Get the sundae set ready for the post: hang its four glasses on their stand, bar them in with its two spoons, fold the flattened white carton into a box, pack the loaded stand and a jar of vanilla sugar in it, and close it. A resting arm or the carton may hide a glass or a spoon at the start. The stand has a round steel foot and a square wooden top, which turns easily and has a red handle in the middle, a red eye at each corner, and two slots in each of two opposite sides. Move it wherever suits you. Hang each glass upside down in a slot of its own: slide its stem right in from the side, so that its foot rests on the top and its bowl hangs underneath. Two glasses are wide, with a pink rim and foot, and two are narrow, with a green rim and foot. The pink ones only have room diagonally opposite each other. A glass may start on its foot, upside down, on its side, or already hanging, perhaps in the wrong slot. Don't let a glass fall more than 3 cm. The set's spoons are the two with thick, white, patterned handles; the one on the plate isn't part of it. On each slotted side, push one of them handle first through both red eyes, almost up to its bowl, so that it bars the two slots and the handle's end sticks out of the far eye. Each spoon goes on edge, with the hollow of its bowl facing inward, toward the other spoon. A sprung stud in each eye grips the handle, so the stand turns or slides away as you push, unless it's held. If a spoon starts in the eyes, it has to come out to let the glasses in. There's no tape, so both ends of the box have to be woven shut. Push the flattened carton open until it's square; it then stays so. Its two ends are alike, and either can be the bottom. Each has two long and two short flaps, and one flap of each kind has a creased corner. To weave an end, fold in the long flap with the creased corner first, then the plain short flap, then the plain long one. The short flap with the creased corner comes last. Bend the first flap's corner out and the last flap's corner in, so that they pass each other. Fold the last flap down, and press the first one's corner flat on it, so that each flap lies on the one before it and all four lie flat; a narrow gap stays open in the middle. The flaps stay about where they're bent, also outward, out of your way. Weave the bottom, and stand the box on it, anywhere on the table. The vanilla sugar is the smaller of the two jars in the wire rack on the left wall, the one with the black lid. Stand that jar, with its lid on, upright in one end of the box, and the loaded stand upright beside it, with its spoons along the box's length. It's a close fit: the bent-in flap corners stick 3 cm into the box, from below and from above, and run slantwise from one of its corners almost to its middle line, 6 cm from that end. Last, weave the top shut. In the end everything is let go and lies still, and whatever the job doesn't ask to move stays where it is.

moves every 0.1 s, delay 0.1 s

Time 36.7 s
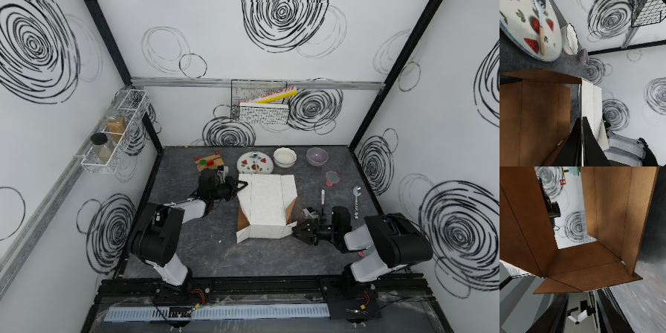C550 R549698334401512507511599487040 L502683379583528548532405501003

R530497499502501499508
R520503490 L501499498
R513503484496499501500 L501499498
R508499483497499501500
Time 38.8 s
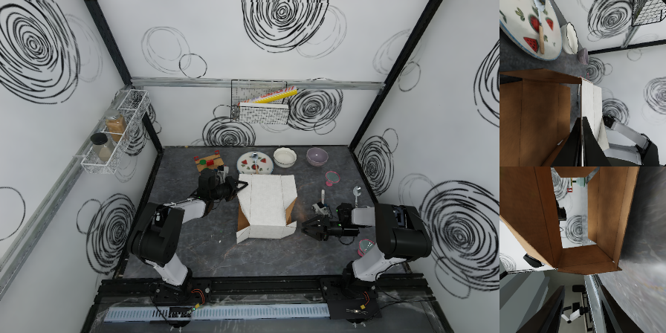C550 R556696337401512507512599497049 L502683378584528547531405501003

R502497497528488495507
R502499494525488495500
R502499492526486497500
R502499492529484498500
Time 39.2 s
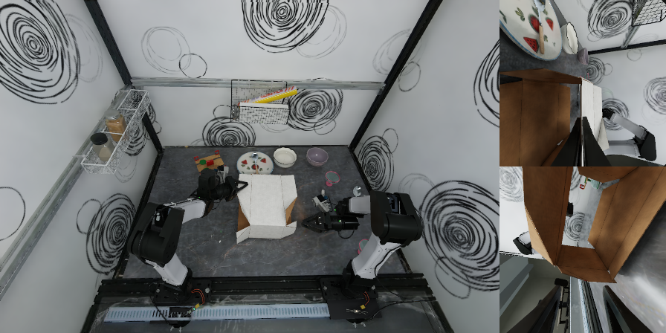C550 R557695340401513501513595530058 L502683378584528547531405501003

R502498492527485500500
R502496490524486500500
R501496487515489500500
R500497487507492499500
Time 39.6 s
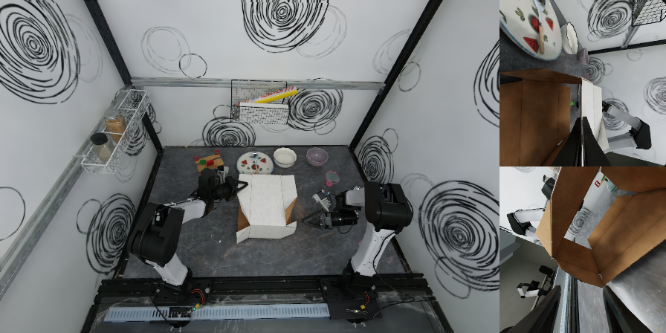C550 R558695342401513494507583556058 L502683378584528547531405500003

R500499487501494499500
R500500488497495499500
R500500489496496499500
R500501490495496499500
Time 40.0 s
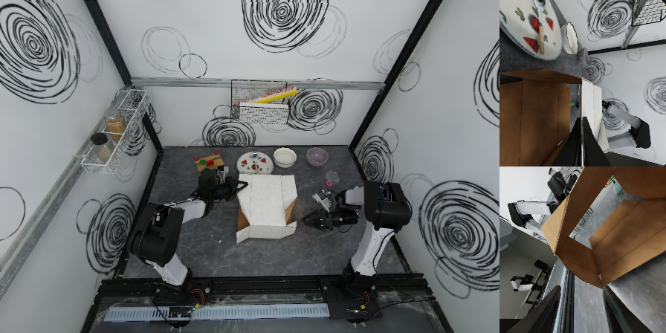C550 R558695340401513492506580560058 L502683378584528547531405500003

R500500492496497499500
R500501494496498499500
R500500496
R500500498
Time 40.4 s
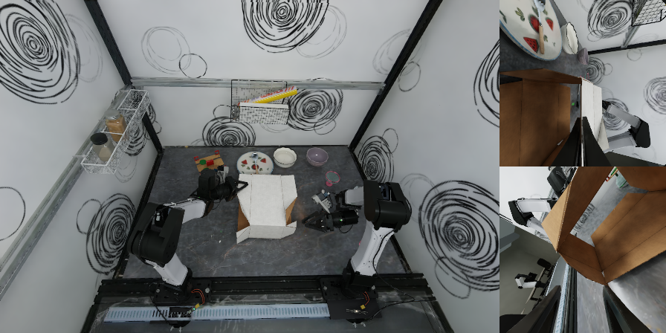C550 R558695339402514489505582558058 L502683378584528547531405500003

R500500498
hold
hold
hold
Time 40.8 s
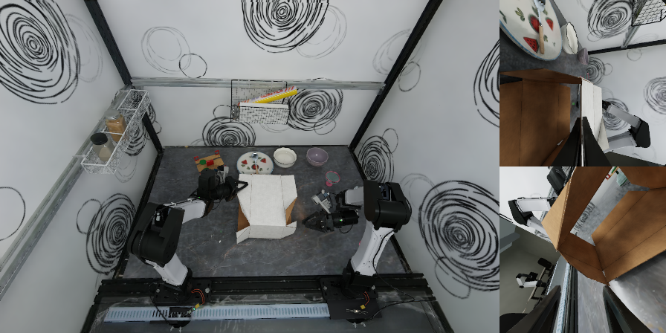C550 R558695338402514489505582557058 L502683378584528547531405500003

hold
hold
hold
hold
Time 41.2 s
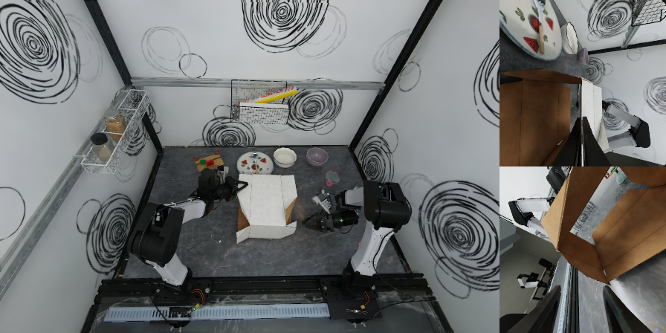C550 R558695338402513489505583556058 L502683378584528547531405500003

R491499499
R483499498
R476499498
R472499501503500501500
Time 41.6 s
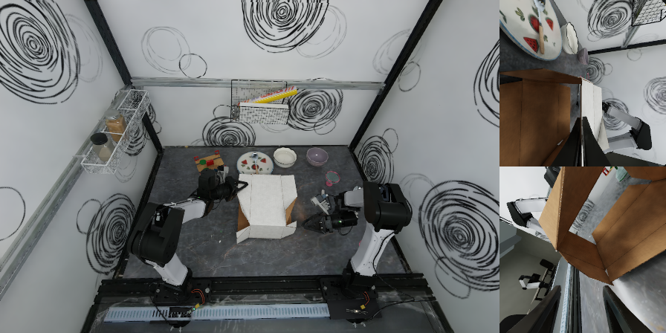C550 R555695335402515487506584554058 L502683378584528547531405500003

R473501506503502502500
R474501510503502503500
R482499514504502503500
R487494517504501505500 L499503501
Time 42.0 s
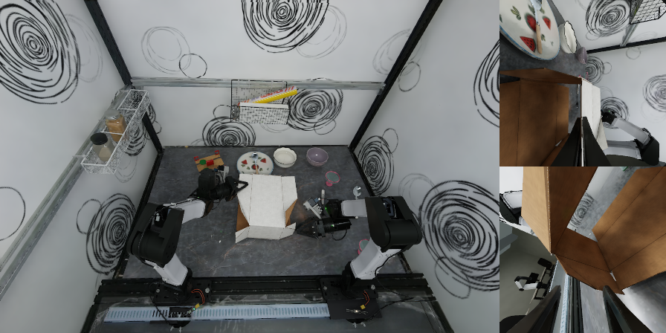C550 R548697333402518488509584554058 L502682378584527546531405499003

R493493516498502505500 L499503502
R496494510493502504500 L499503502
R496494506488502503500 L500502501
R496493506486502503500 L500502501
